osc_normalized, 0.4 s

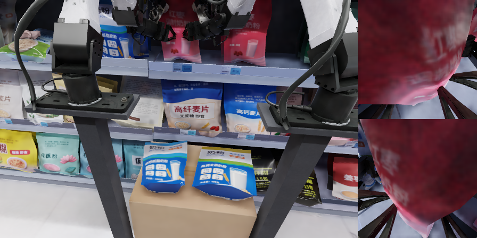R 523 49 115, 72 61 -34, 64 -76 0, 77. L 522 151 110, 74 -59 -34, -62 -78 1, 73. Camera -362 3 282, 83 9 -56, 12 -99 1

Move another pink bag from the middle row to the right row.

[-0.044, -0.052, 0.098, 0.001, -0.054, -0.023, -0.56, -0.068, 0.037, 0.102, 0.003, -0.047, 0.028, -0.46]
